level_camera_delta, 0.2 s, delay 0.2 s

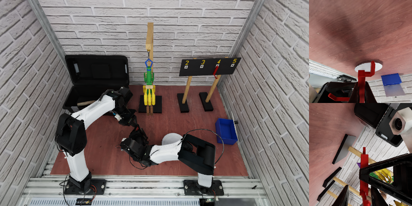R -75 764 416, -6 26 96, -50 -85 20, 35. L -101 767 437, 45 88 -16, 44 -7 89, 8. Camera 904, 1 79 62, 100 -1 0

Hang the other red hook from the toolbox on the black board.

R494499504500497501496 L500499499499501499492
